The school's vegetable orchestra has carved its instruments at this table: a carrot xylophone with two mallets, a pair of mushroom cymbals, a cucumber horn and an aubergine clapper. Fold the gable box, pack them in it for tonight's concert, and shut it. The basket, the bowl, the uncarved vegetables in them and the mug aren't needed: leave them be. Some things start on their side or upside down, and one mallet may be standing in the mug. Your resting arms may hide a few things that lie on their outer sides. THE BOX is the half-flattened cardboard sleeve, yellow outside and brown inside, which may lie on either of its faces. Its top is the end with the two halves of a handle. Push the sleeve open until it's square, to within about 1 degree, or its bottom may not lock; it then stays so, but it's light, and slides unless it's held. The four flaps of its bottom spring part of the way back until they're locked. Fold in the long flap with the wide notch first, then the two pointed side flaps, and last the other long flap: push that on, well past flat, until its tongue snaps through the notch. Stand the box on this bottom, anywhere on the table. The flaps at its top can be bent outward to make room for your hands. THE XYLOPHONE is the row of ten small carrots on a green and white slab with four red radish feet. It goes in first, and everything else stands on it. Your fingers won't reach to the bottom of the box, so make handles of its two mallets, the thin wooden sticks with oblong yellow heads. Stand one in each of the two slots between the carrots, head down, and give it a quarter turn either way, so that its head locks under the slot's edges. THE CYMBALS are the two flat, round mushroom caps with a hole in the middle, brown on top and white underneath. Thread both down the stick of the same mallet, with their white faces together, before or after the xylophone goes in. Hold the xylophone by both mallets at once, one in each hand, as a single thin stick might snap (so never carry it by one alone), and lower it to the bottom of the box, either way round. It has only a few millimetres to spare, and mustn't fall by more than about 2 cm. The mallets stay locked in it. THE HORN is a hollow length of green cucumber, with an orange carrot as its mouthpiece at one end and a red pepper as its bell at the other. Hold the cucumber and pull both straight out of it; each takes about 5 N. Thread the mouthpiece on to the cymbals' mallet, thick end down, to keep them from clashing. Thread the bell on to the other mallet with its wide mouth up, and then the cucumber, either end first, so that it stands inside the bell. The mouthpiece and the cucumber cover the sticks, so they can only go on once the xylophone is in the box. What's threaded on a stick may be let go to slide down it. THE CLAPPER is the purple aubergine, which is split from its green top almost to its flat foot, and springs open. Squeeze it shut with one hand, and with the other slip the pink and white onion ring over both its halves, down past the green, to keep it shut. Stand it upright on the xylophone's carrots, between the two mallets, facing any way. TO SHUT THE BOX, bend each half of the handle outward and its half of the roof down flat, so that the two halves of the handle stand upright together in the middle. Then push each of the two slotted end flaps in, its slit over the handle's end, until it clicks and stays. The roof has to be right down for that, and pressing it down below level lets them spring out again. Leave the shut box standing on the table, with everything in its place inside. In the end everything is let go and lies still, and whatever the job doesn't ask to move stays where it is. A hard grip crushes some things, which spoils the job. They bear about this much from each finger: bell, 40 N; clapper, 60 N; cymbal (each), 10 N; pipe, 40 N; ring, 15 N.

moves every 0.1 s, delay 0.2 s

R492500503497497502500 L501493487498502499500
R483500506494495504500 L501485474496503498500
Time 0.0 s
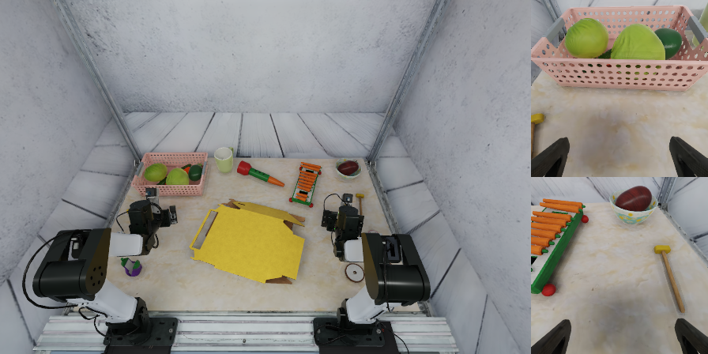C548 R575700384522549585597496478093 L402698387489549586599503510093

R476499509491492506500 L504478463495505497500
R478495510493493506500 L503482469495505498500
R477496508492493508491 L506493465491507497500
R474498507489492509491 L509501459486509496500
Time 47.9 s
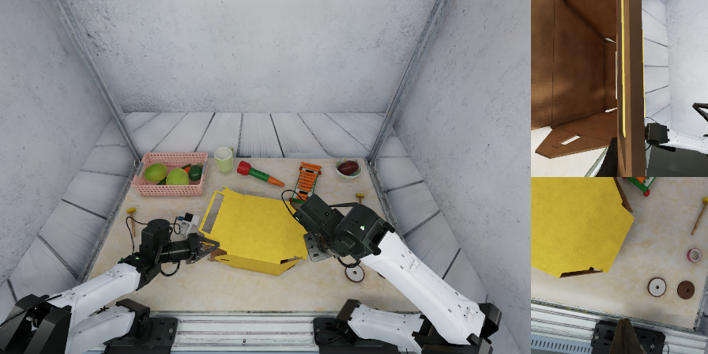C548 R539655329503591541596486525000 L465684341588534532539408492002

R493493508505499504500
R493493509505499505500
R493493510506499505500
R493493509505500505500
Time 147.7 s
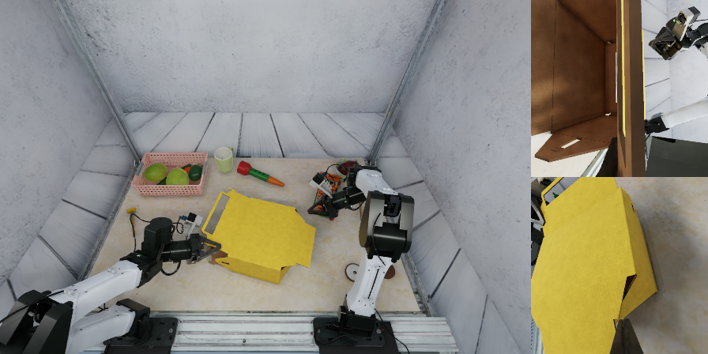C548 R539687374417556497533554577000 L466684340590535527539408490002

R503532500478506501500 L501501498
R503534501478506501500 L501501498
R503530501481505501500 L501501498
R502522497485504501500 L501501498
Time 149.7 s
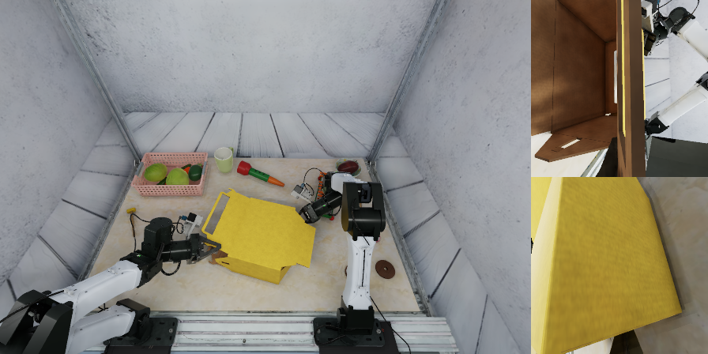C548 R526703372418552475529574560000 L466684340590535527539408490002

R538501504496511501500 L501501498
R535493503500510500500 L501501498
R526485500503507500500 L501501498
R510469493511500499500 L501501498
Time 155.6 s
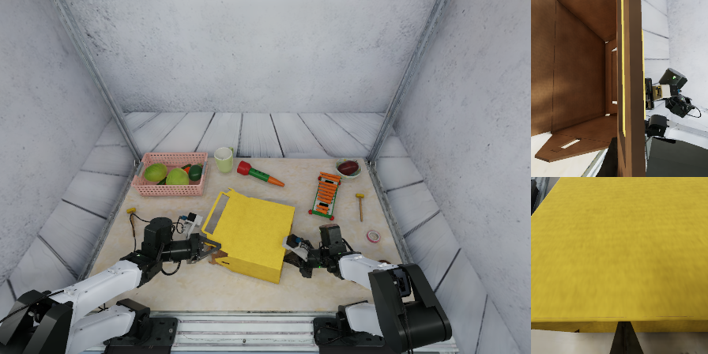C548 R515703339417551521528507596000 L466684340590535527539408490002

R528486502507499503500 L502501496
R531486494506496503500 L502501496
R528487489505494503500 L502501496
R527488487504493503500 L502501496
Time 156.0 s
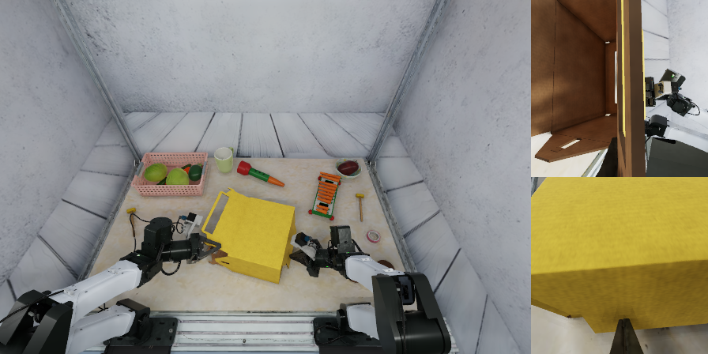C548 R524701340418551527533504594000 L466684340590535527539408490002

R515491486504492503500 L502501496
R510492486503492503500 L502501496
R509492488503494503500 L502501496
R512491492503496503500 L502501496
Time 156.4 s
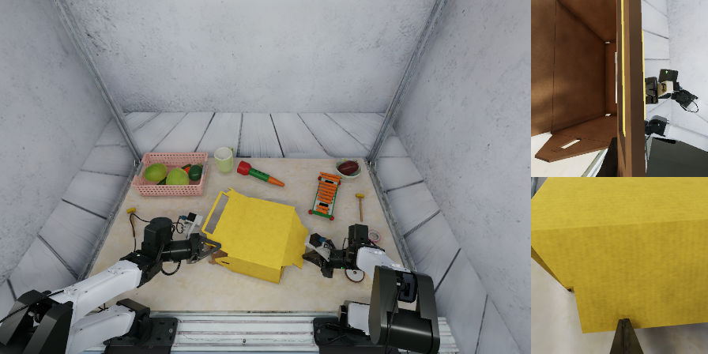C548 R533700338418551526532503595000 L466684340590535527539408490002

R510491495503496503500 L502501496
R507491495503496504500 L502501496
R506491496503496504500 L502501496
R506491497503497504500 L502501496
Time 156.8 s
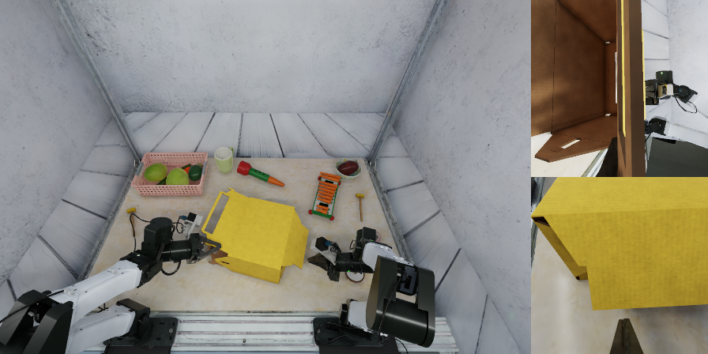C548 R537700336418551525530502595000 L466684340590535527539408490002

R506491498503498503500 L502501496
R506491498502498503500 L502501496
R504492498502498503500 L502501496
R501493499501498503500 L502501496
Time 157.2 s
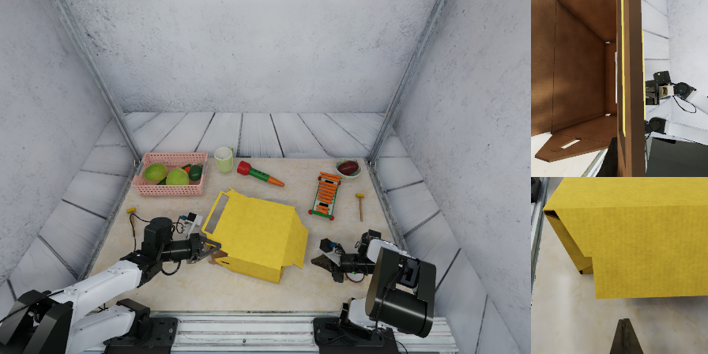C548 R540699335417550525529501596000 L466684340590535527539408490002

R499494499501498503500 L502501496
R499494501 L502501496
R500495502 L502501496
R500495503 L502501496
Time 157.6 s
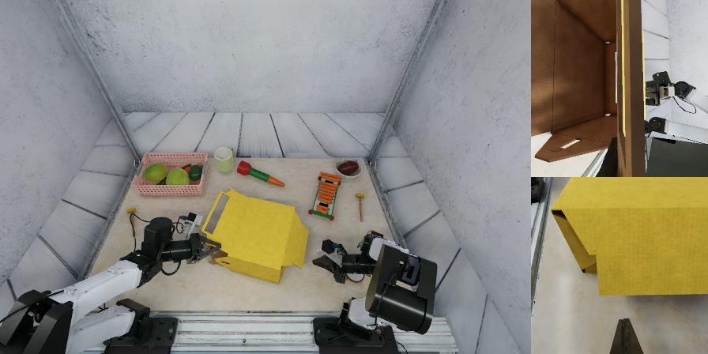C548 R540699334416549524528501596000 L466684340590535527539408490002

R500495502 L502501496
R499496501 L502501497
R499497501 L502501497
R499498501 L502501496
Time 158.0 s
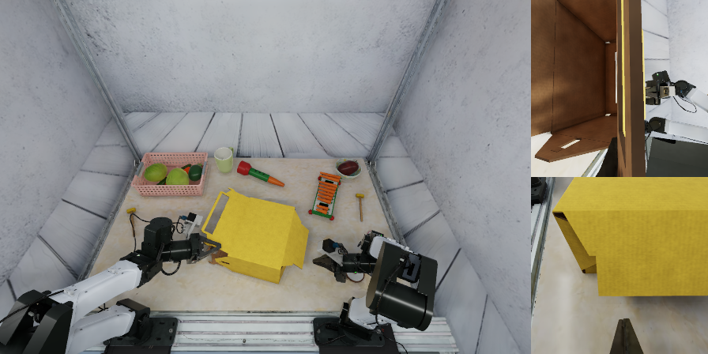C548 R540698335416548523527501596000 L466684340590535527539408490002

L502501496
L502501496
L502501496
L502501497
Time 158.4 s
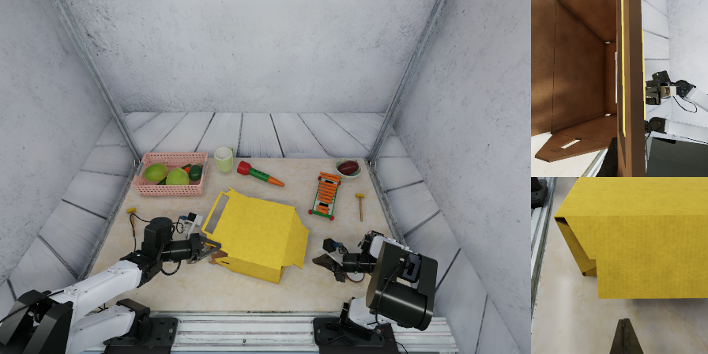C548 R540697335415547524527501596000 L466684340590535527539408490002

R487495503499498496500 L502501496
R474489507498495492500 L502501496
R473488508499495490500 L502501496
R476495512497500490500 L502501497
R478503516495503490500 L502501497
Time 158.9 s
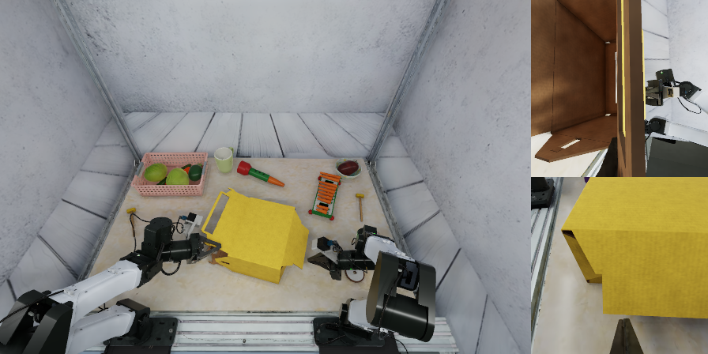C548 R532694334415550517518498598000 L466684340590535527539408490002

R478512517497504495500 L502501497
R482518518500507499500 L502501497
R484521518502509502500 L502501497
R482521518503509503500 L502501496
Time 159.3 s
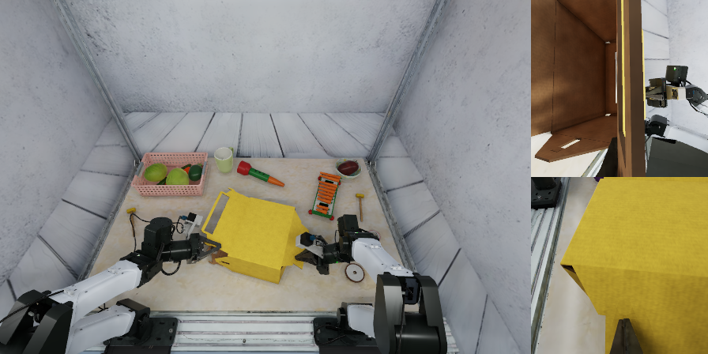C548 R524695336417554513517503598000 L466684340590535527539408490002

R479515520504508504500 L502501496
R478510521505508504500 L501501497
R480502522506507503500 L502501496
R482496522507506502500 L502501497
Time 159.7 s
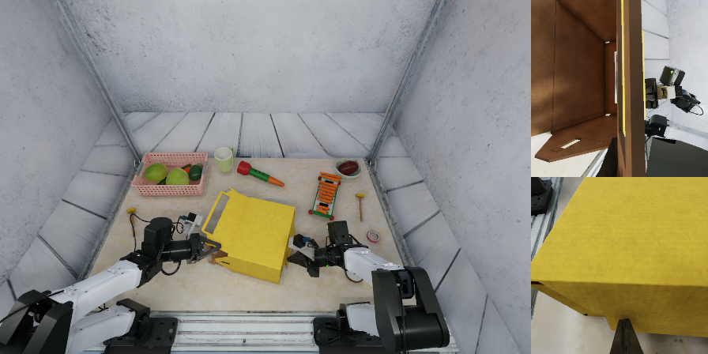C548 R518701337415550515521507597000 L466684340590535527539408490002

R484492521508506501500 L502501496
R483490519509504501500 L502501496
R487489517510503501500 L502501495
R492490515509503501500 L502501495
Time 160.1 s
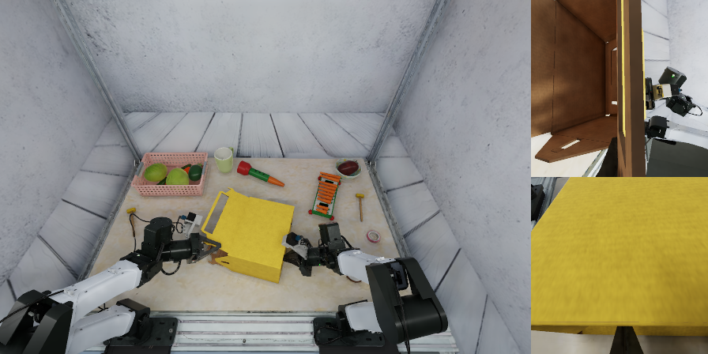C548 R513702339415550517525509597000 L466684340589535528539408490002

R495491514509502501500 L502501495
R495490514510501502500 L502501495
R505490512511501502500 L502501495
R516489510511502502500 L502501495
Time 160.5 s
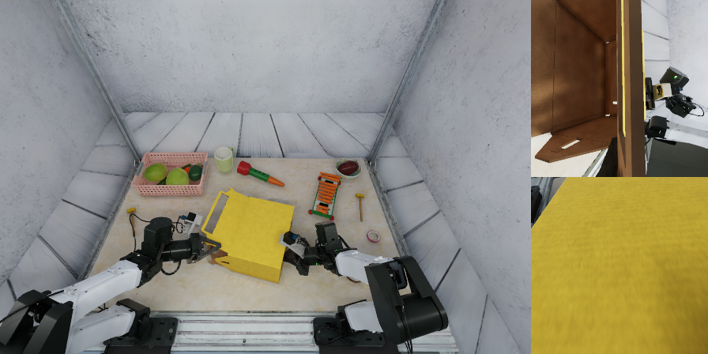C548 R512702340416551517526510596000 L466684340589535528539408490002

R524489506510501502500 L502501495
R528491499509500501500 L502501495
R531492491507497501500 L502501495
R533492488505496500500 L502501495
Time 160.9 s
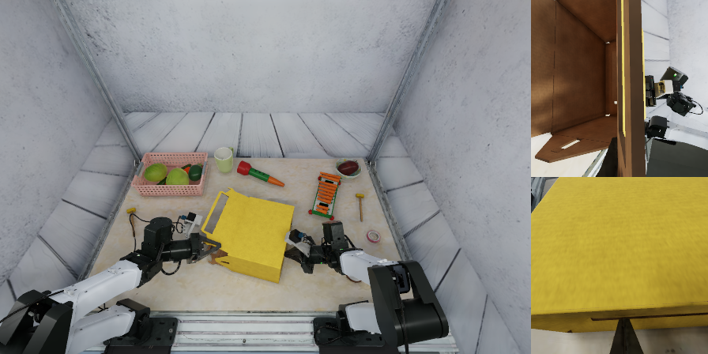C548 R519701342416549524530506595000 L466684340589535528539408490002

R532491487505496500500 L502501495
R518493486504494501500 L502501495
R513497484502494501500 L502501495
R512498485502495501500 L502501495
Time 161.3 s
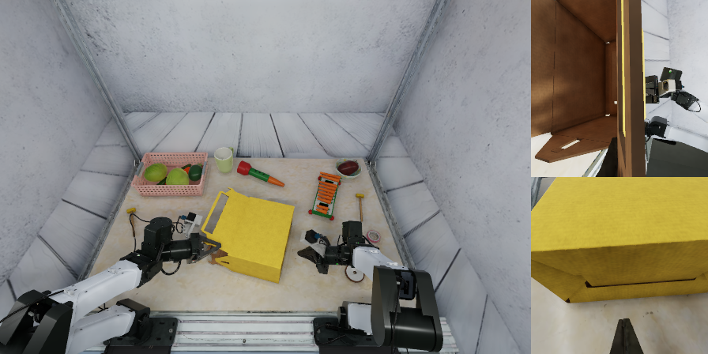C548 R531698342417549527532502595000 L466684340589535528539408490002

R515496489502497501500 L502501495
R513495491503497501500 L502501495
R509496491502496501500 L502501495
R507497492502497501500 L502501495
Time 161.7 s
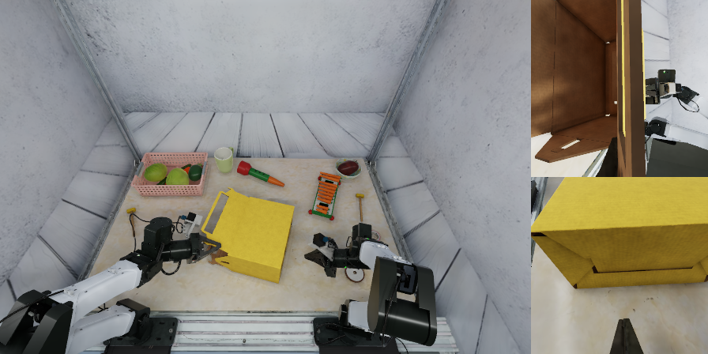C548 R535698339416549525530502595000 L466684340589535528539408490002

R507497492502497501500 L502501495
R507497493 L502501495
R508496494 L502501495
R505497494 L502501495
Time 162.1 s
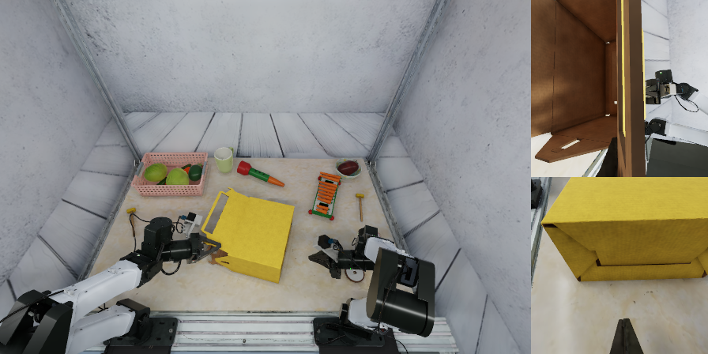C548 R538698337416548524528502596000 L466684340589535528539408490002

R503498495 L502501495
R500499495 L502501495
R500499497 L502501495
R500499498 L502501495
